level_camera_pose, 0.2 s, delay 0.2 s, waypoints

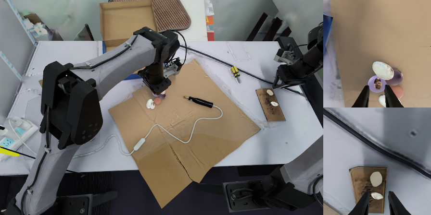R 482 507 344, 0 100 0, 100 0 8, 30. L -3 532 327, 5 100 4, 63 0 -78, 25. Camera 564, 3 90 43, 100 -3 0
R621627336500600500600500508030 L499633332505600504563500422025

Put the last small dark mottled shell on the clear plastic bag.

R619619334500600501600500508030 L499635331505600504563500422024
